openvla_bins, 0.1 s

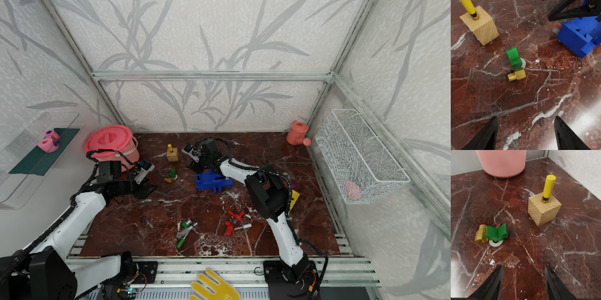R -175 63 857, -77 7 63, 40 -72 57, 47. L -326 148 749, 39 6 92, 81 44 -37, 56. Camera 797, 0 -64 -77

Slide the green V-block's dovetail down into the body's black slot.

122 137 133 127 125 124 123 128 128 128 128 128 128 147
